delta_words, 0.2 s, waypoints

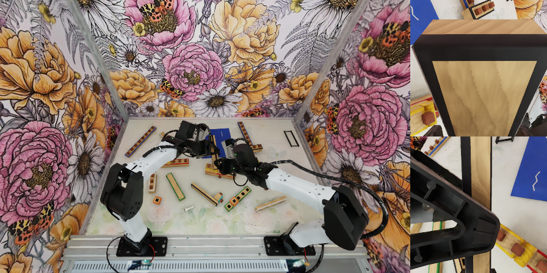R 63 705 432, -64 58 51, 77 47 43, 15. L 45 687 478, 79 58 19, 61 -73 -30, 55. Camera 866, 1 77 64, 100 -1 0

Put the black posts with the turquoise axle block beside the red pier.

R right 0 tipaway 0 close 15 L right 1 up 2 near 1 tipaway 0 open 1
